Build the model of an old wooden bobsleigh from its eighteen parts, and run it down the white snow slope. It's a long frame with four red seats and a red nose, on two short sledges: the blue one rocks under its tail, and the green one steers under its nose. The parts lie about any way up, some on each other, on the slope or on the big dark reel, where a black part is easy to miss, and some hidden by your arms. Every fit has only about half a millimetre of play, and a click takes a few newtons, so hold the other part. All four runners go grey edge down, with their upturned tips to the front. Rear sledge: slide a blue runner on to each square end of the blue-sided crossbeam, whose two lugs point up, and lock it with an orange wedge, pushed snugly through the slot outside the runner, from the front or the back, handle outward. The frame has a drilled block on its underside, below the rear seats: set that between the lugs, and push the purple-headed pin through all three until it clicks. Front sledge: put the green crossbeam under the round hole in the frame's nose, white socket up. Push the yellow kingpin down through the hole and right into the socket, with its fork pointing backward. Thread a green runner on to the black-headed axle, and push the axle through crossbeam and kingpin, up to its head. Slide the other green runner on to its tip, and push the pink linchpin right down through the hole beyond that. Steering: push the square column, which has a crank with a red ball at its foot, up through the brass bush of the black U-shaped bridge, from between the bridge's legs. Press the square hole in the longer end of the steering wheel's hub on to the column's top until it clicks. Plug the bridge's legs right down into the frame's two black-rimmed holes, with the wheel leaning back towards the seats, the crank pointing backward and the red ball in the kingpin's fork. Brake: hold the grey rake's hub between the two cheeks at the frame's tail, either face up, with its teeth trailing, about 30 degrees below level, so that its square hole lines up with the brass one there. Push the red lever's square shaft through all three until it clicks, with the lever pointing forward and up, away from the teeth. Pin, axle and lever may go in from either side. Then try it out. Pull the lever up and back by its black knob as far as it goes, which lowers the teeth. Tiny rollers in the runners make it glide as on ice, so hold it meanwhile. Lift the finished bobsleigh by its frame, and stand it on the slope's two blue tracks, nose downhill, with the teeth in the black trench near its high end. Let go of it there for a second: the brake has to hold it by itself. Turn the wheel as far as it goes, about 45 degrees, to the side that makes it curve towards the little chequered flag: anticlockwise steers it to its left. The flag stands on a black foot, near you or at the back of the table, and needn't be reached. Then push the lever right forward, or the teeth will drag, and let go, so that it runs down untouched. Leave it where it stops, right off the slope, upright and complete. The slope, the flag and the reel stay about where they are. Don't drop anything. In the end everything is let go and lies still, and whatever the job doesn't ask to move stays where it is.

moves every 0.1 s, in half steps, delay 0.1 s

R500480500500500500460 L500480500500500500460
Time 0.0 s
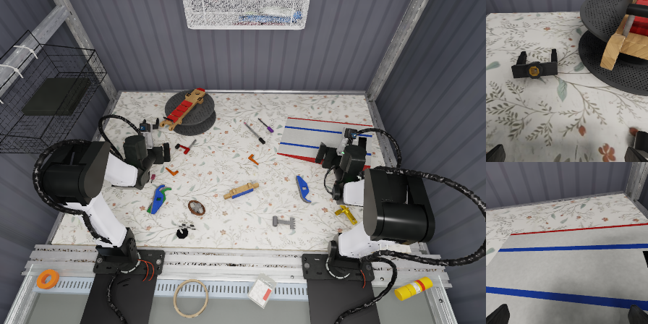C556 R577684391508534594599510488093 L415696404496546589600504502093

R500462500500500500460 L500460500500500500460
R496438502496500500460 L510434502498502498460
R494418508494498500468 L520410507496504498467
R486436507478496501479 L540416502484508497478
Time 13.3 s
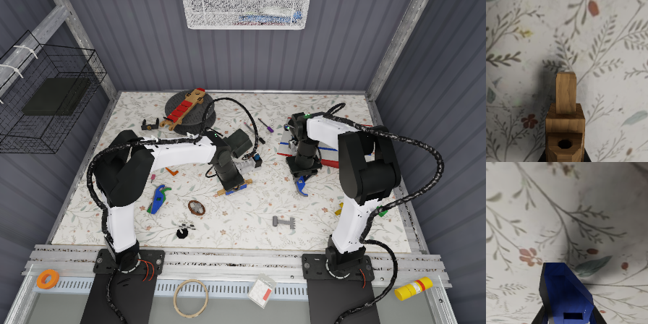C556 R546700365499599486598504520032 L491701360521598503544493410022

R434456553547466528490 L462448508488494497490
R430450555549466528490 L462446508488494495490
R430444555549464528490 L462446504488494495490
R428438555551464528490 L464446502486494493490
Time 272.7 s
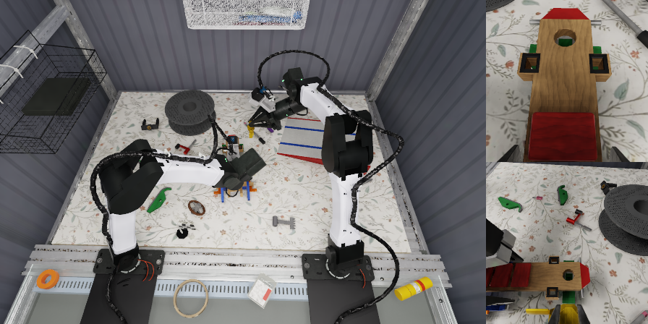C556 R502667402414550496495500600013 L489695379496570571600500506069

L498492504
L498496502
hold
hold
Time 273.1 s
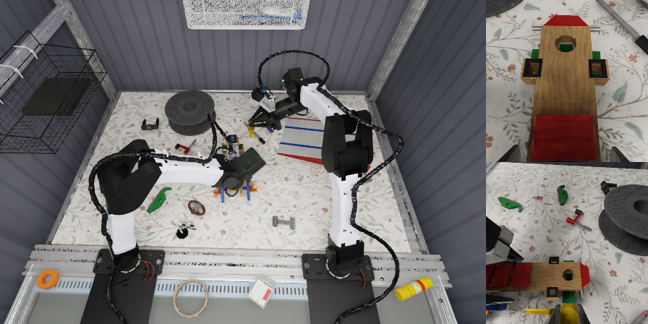C556 R502667402414550496495500600013 L489694379496569572600499506069

hold
L503490486
L505478474
R498490500 L506462464498500496500
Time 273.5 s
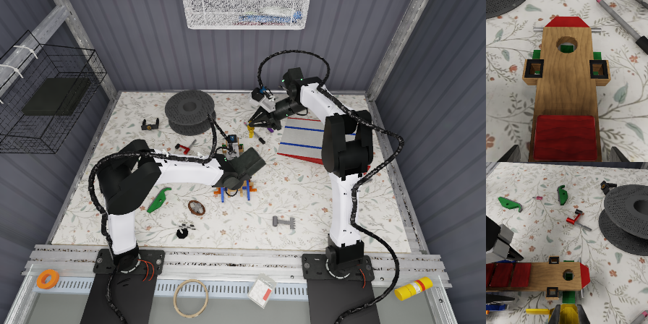C556 R502667402414550496495500600013 L489694379495569572600500506069

R494478500 L508450458498500492500
R490452502 L505446480495500480500
R484426503 L502448504493498472500
R476416499 L503460520488500462500
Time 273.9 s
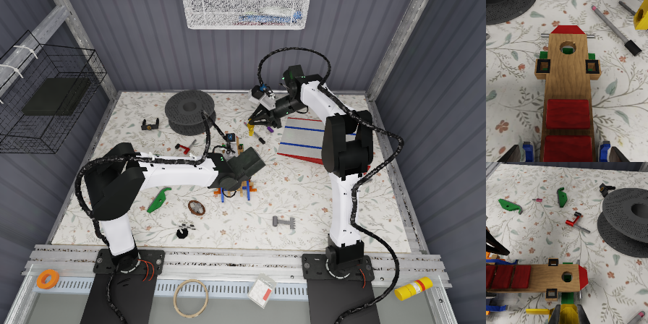C556 R502665402414550496495499600013 L489687375497569573600498505069

R472426491 L503474528486504455500
R469448487490502496490 L509482528488510449500
R469464487488502497490 L515488523491516444500
R470478491486502495490 L521484521497522444500
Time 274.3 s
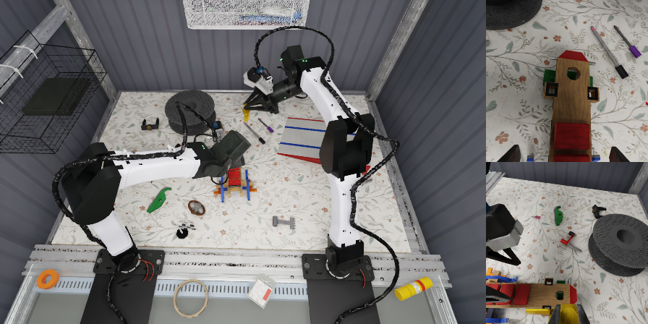C556 R498649403412548499495493600013 L485679380508570571597480509069

R470482497488502495490 L525474523503526442500
R468490499490504494490 L527468523509530442500
R468498497490504494490 L529462523515534439500
R466516502490504494490 L527472521521536441500
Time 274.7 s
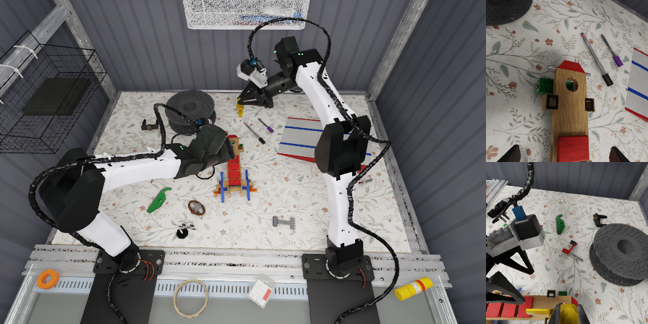C556 R493642402412548497494495600013 L481678384529566570589456505069

R464524508494504496490 L527480519527538443500
R469556513496504496490 L527500513532536449500
R471586517498504496490 L526510507534534454500
R477586515 L530508503532530462500
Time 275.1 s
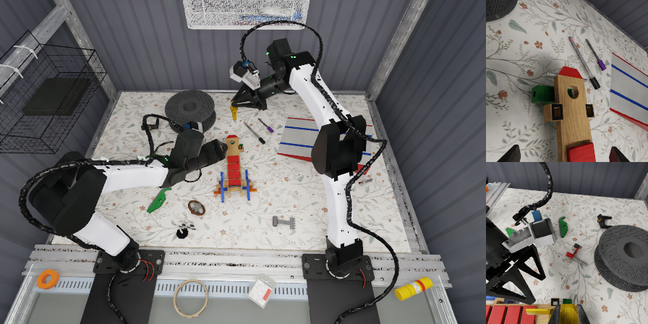C556 R489646401413549495494499600013 L477683387547553571579438494069

R481568513506504500490 L526504497531528469500
R483546513512504503490 L524488495529524471500
R486538509512504503490 L518484493527522475500
R488514509514502503490 L520482493523518479500
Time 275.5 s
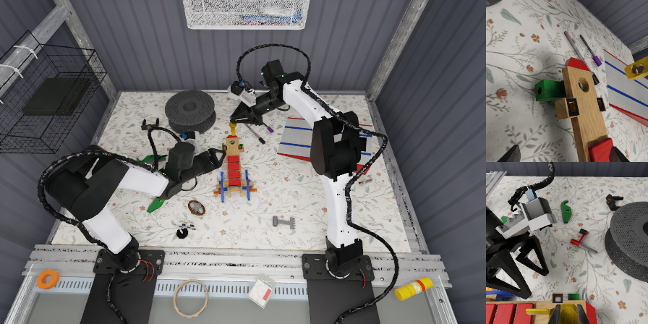C556 R487663401414550493495506600013 L476690386556543571572432485069

R488498509516502503490 L520480491519516483500
R488494507516502503490 L520480491515516485500
R490502502512502501490 L518484491513514487500
R492502502510502502490 L516490491510514490500
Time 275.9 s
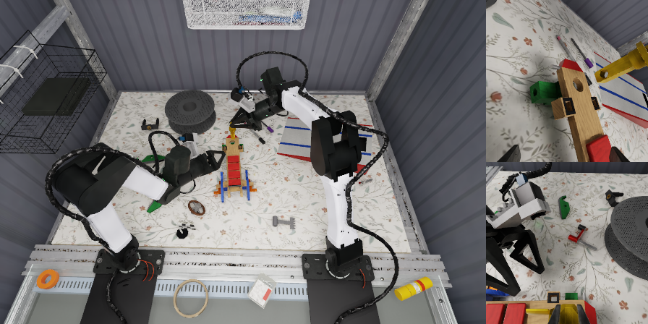C556 R487668401413550494495503600013 L476689386559536572568430479069

R492500502510502502490 L516494491508514492500
R494494502510502502490 L516494491508512492500
R494494502508502502490 L516496491508512494500
R494492504510502502490 L516496491506512494500
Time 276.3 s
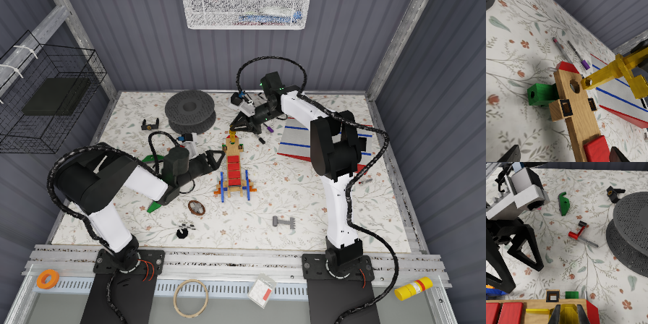C556 R486671401413550495495502600013 L476689386561534572566429477069

R494494502508502500490 L516494491506510494500
R494492502508502500490 L512488495506508494500
R494488502508502500490 L506492498504504496500
R494488500506502500490 L504496500
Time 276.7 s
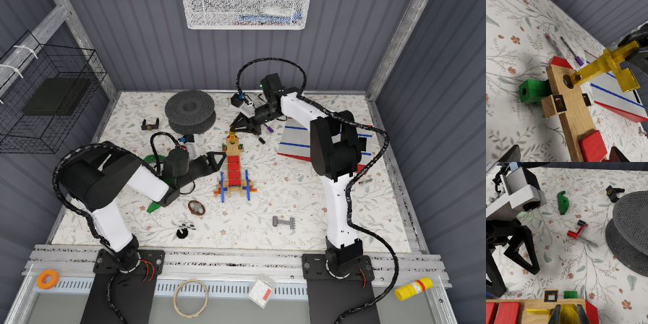C556 R486672401413549495495501600013 L477689385565531570564428473069

R494488500506502500490
R494486500506502500490
R494486500506502500490 L498504500
R494486500
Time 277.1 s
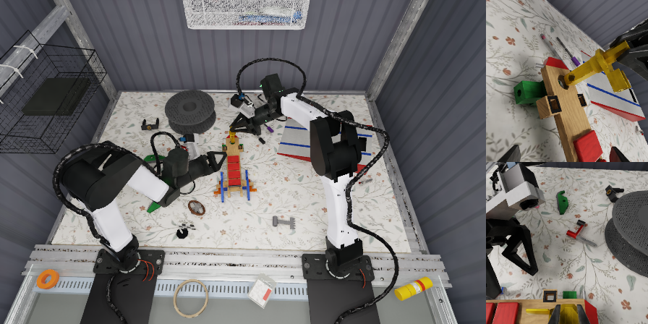C556 R486673401413550496495501600013 L478688385565529570563427472069

R496486500
R500492502
hold
R502504502
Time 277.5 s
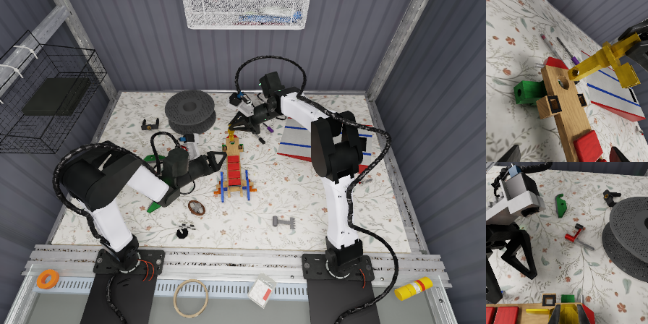C556 R485670401413549497496498600013 L478688385565529570563427472069

R502504500
R502504500
R502504500
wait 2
R504504504
R508508506496502502490
R508510506
R504512504
R502512502
R502514504
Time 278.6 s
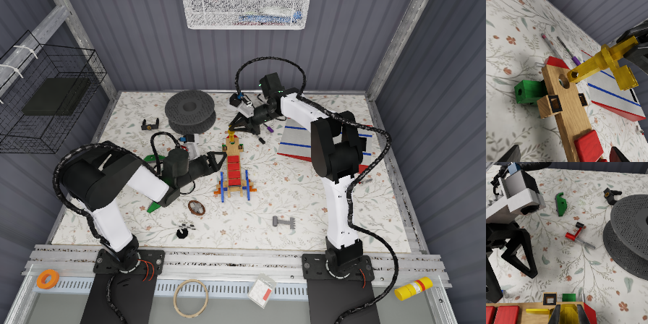C556 R486671401413550497496499600013 L478688384565530570563427472069

R502512504
R502508504
R502506504
R502506504
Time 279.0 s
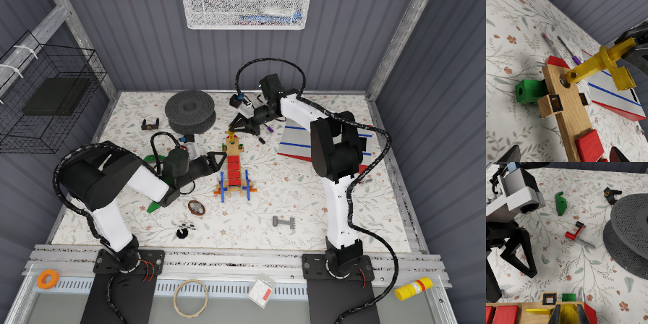C556 R486672401413550497496499600013 L478688384565530569563427472069

R502508504
R502508504
R502506502
R502508502
R500508500
R498508498
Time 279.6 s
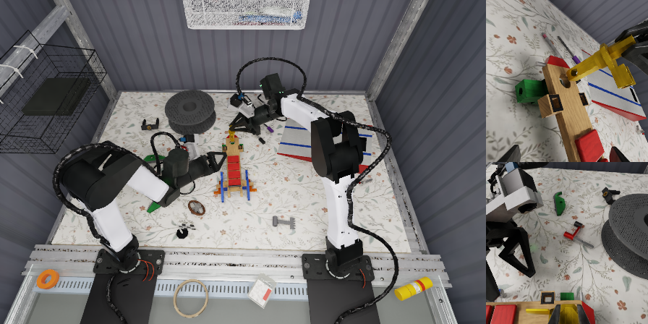C556 R486672401413549498497498600013 L478688384565530569563427472069

R498508498
R498508498
R500508498
R500504500
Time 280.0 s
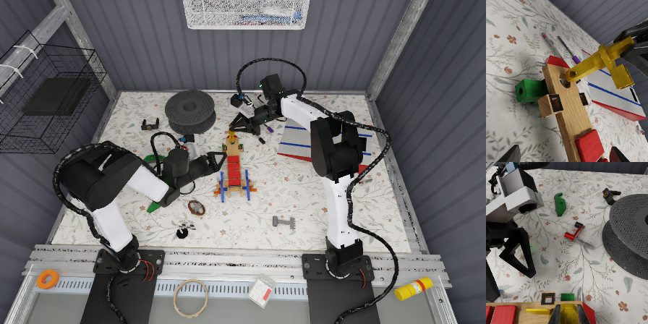C556 R486672401413549497496499600013 L478688384565530569563427472069

hold
hold
hold
hold
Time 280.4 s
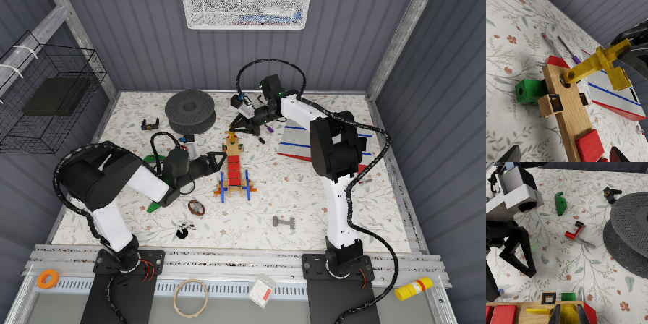C556 R486673401413549497496500600013 L478688384565530569563427472069

hold
hold
hold
hold
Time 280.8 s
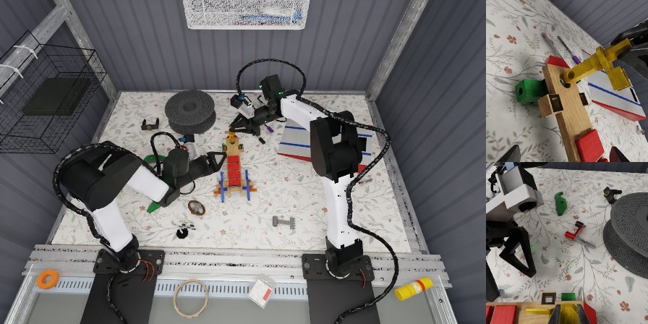C556 R486673401413549497496500600013 L478688384565530569563427472069

hold
hold
hold
R500500500
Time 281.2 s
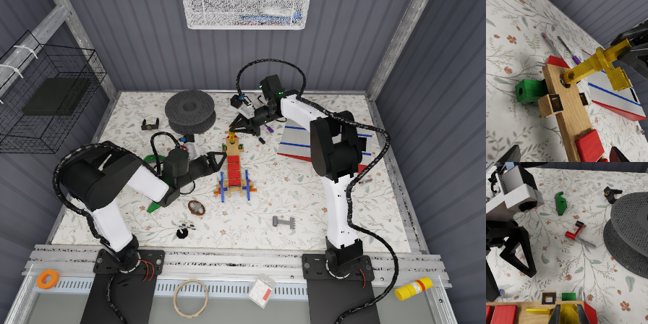C556 R486673401413549497496500600013 L478688384565530569563427472069

hold
R500502500
hold
R500504500
R500504500
R500506500
R500510500
R500512502
R500514502
R500514500
R500512500
R500512500
R500512500
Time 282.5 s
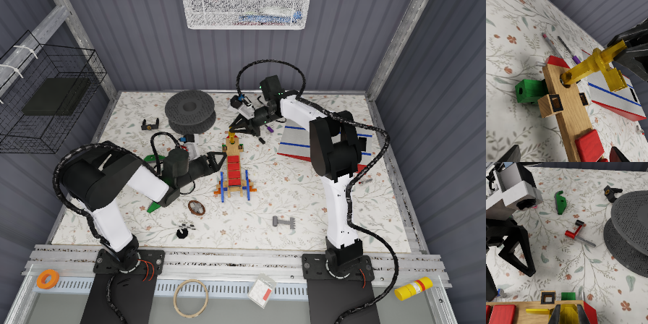C556 R486674401413549497496500600013 L478688384565530569563427472069

R500512498
R500512498
R500510498
R500510498
R500508498
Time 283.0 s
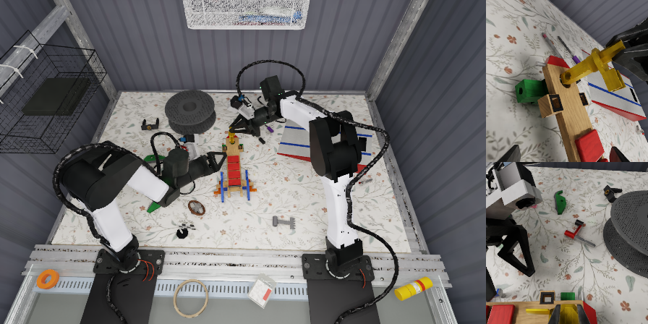C556 R486674402413549497496500600013 L478688384565530569563427472069

R500506500
hold
hold
hold
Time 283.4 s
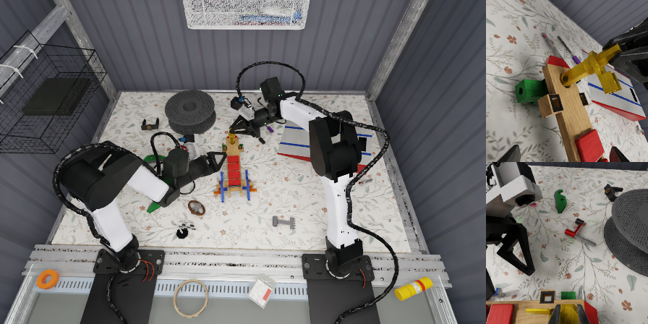C556 R486675401413549497496500600013 L478688384565530569563427472069

hold
hold
hold
hold
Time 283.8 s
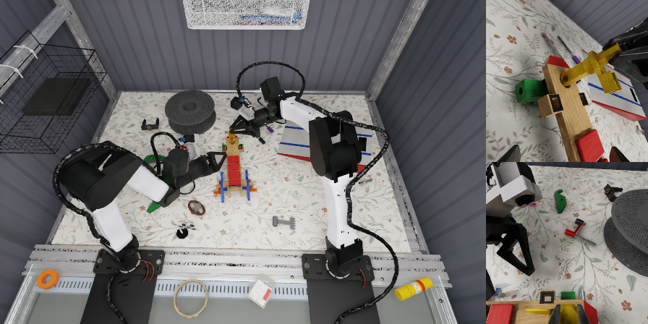C556 R486675401413549497496500600013 L478688384565530569563427472069

hold
hold
hold
hold
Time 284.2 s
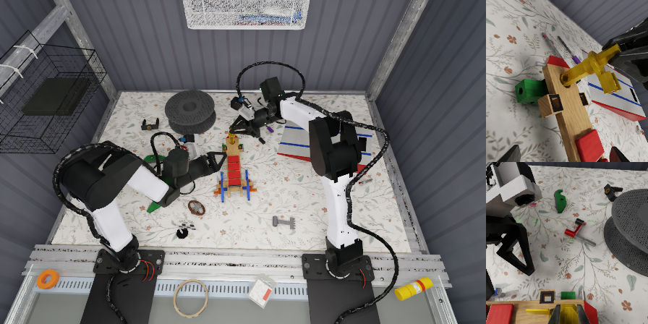C556 R486675401413549497496500600013 L478688384565530569563427472069

hold
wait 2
R500500498
R500502498
R500504500
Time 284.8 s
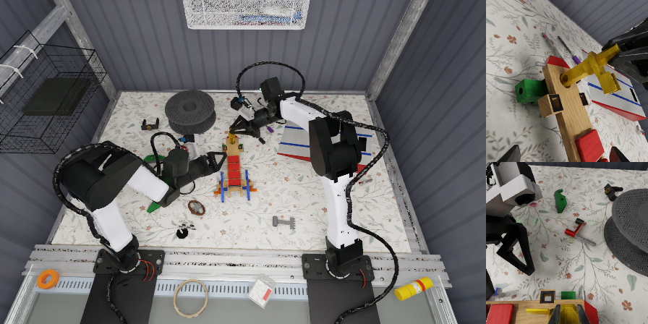C556 R486675401413549497496500600013 L478688384565530569563427472069

hold
R500502500
R500504500
R500504500
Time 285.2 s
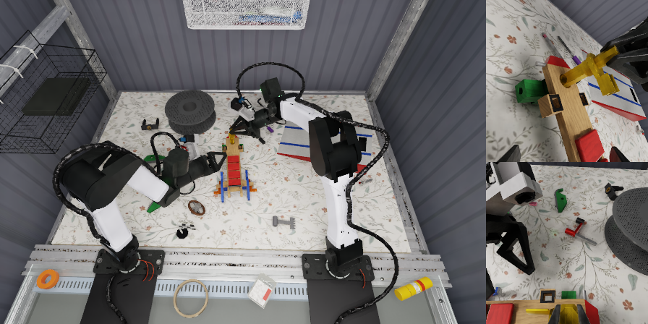C556 R486676401413549497496500600013 L478688384565530569563427472069

R500504502
R500506502
R500506502
R500506500
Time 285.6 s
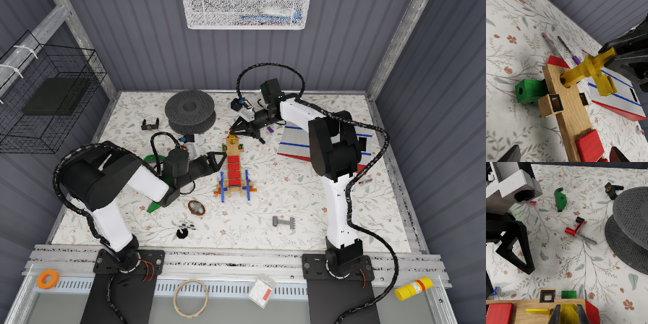C556 R486677401413549497496500600013 L478688384565530569563427472069

hold
hold
hold
hold
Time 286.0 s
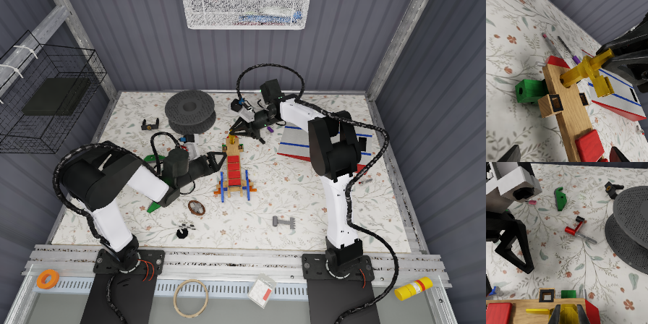C556 R486677401413549497496500600013 L478688384565530569563427472069

R500508500
R500514500
R500520500
R500524500
R500524502
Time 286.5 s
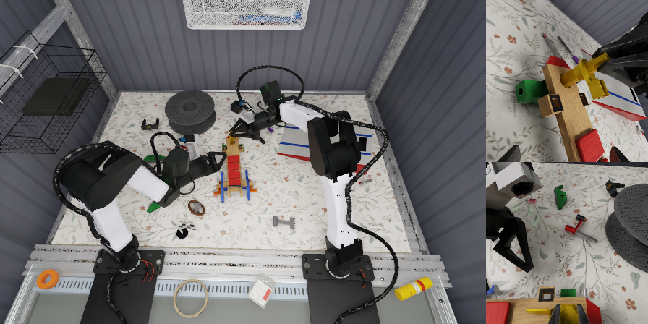C556 R486679401413549497496500600013 L478688384565530569563427472069

R500524502
R500522502
R500520502
R500514502
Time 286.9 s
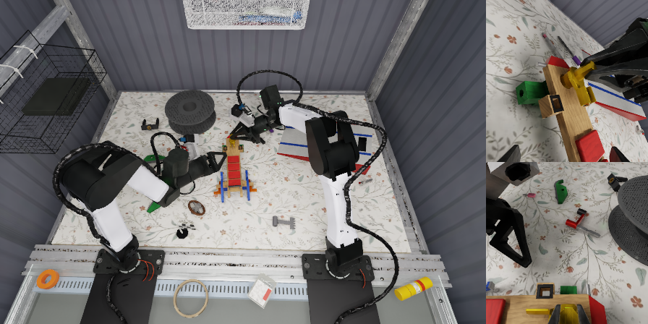C556 R486683401413549497496500600013 L478688384565530569563427472069

R498510502
R498508502
R500510502
R498512502
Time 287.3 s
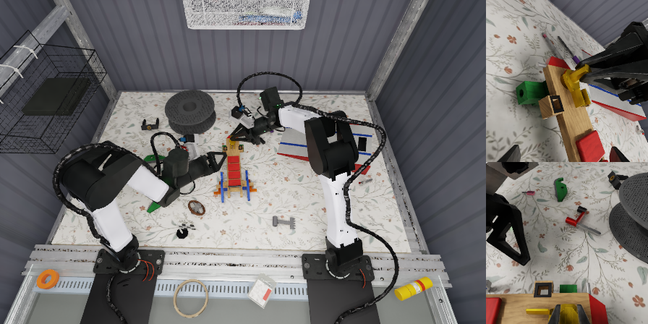C556 R486685401413549497496500600013 L478688384565530569563427472069

R500510502
R498510502
R498508502
R500506502
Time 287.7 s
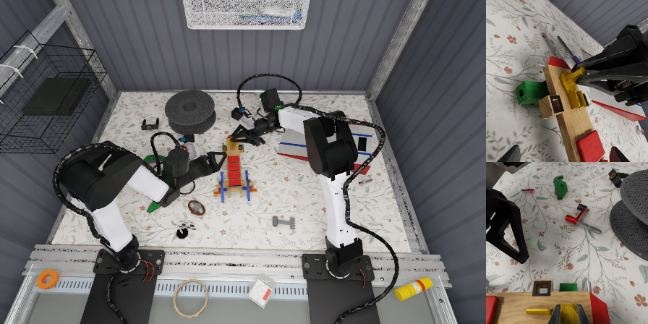C556 R486686401413549497496500600013 L478688384565530569563427472069

R500506502
R500506502
R500506502
R500506502
R500506502
R500506502
R500506502
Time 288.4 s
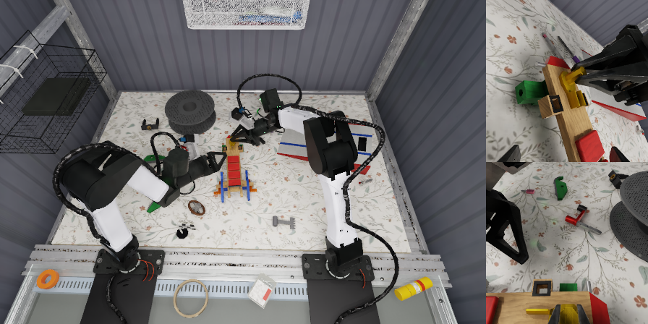C556 R486686401412548497496500600013 L478688384565530569563427472069

R500506502
R500506502
R502506502
R502506500
R502506500
R500506500
R502504500500500498516
R502504500500500498516
R502502500500500498513
R500490498
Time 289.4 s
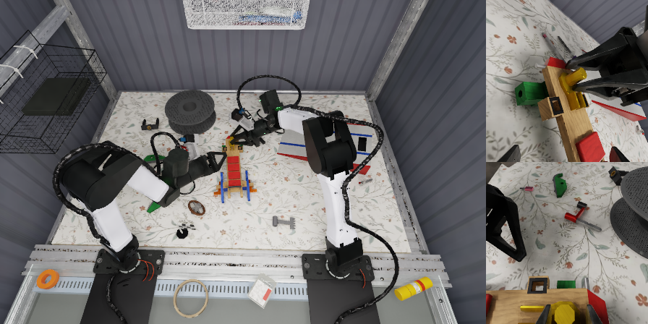C556 R486688401413549497496500600027 L478688384565530569563427472069

R500486498
R500488498
R500488498
R500488498
R500488498
R500488498
R500488498
R500488498
R500488498
R500488500
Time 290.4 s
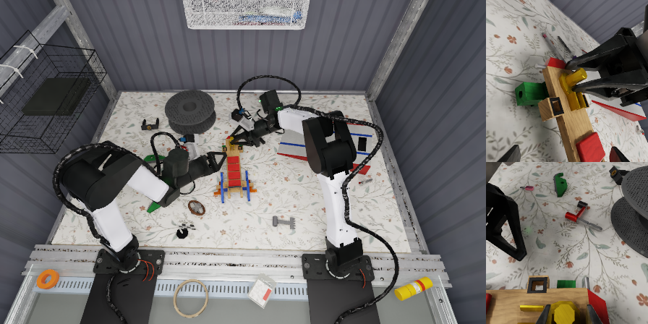C556 R486688401413549496496500600027 L478688384565530569563427472069

R500488502
R500488502
R498488504
R498488504
